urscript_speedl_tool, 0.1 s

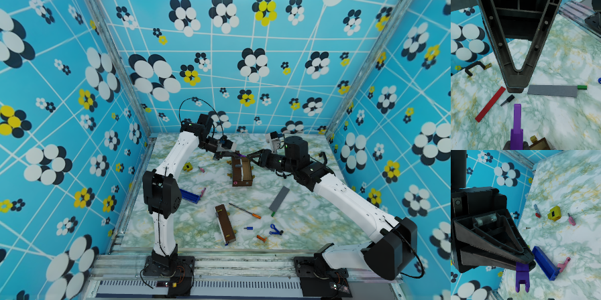R 98 580 448, -80 36 48, 53 80 29, 23. L 44 597 475, 91 39 -17, -33 41 -85, 7. Camera 883, -1 77 64, 100 1 0

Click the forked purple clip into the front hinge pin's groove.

speedl(in_tool([0.000, 0.000, 0.000, 0.00, 0.00, 0.00]), a=5) # right
rq_move(189) # right
speedl(in_tool([0.000, 0.000, 0.000, 0.00, 0.00, 0.00]), a=5) # left
rq_move(255) # left
